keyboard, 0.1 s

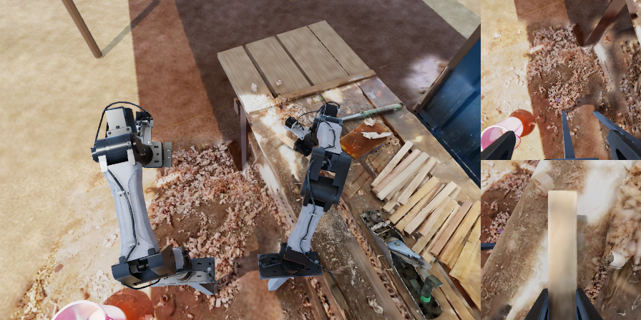R 207 915 577, -32 90 31, 67 -2 75, 26. L -266 681 401, -1 89 46, 100 -1 4, 92. Camera 984, -2 87 49, 100 2 0

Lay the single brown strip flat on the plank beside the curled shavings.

R> f5 x17
